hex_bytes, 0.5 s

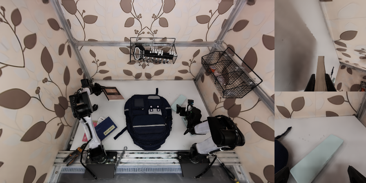R 374 785 497, -1 30 95, 100 5 -1, 93. L -307 786 691, 55 52 66, 34 -86 39, 14. Camera 880, 0 77 64, 100 0 0

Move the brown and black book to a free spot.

8008008008008008000007295679A883B7B4861FFF
